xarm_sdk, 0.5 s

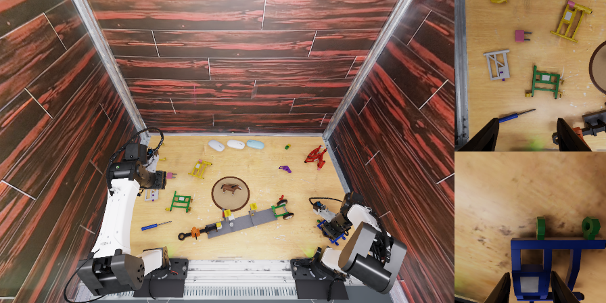R 139 -396 29, 0 0 -100, 52 -85 0, 45. L 265 332 235, 38 -1 -92, 0 -100 1, 59. Camera -114 51 911, 62 0 -78, 0 -100 0
right.set_servo_cartesian([139.4, -396.5, 29.0, -179.9, 0.1, 31.5])
right.set_gripper_position(405)
left.set_servo_cartesian([265.1, 332.5, 234.6, 179.3, -22.5, 0.2])
left.set_gripper_position(528)

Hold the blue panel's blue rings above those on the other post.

right.set_servo_cartesian([139.6, -396.5, 28.8, -179.9, 0.1, 31.4])
right.set_gripper_position(184)
left.set_servo_cartesian([265.3, 332.5, 234.6, 179.3, -22.6, 0.3])
left.set_gripper_position(535)
